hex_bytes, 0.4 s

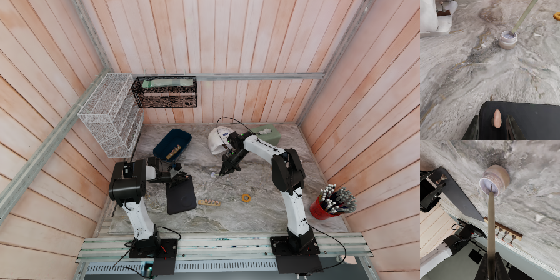R 56 779 424, -61 68 -40, 79 55 -26, 7. L -140 847 444, 86 43 26, 29 0 -96, 29. Camera 871, 0 77 64, 100 0 0

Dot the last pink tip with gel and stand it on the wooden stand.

8008008008077FF7FEFFF7F980B7FE800800800ADD
